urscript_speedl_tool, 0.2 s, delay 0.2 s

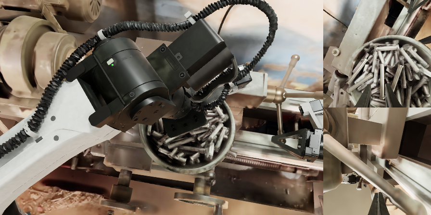R 283 630 179, -89 34 30, 37 93 5, 0. L 50 445 193, 34 89 30, 33 18 -92, 21. Camera 713, -1 92 39, 100 1 0

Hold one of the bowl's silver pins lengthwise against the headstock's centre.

speedl(in_tool([0.000, 0.000, 0.000, 0.00, 0.00, 0.00]), a=5) # right
rq_move(255) # right
speedl(in_tool([-0.018, 0.010, 0.046, -0.03, -0.12, 0.01]), a=5) # left
rq_move(196) # left
